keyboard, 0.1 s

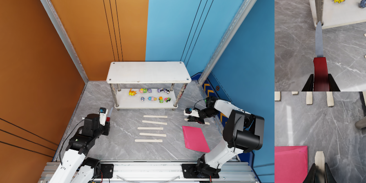R 374 744 355, -52 85 7, 12 -1 99, 16. L -198 656 291, 14 71 69, 98 0 -21, 25. Camera 797, 0 77 64, 100 1 0

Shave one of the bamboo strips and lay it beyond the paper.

R> a1 f5 w1 x16 L> x25
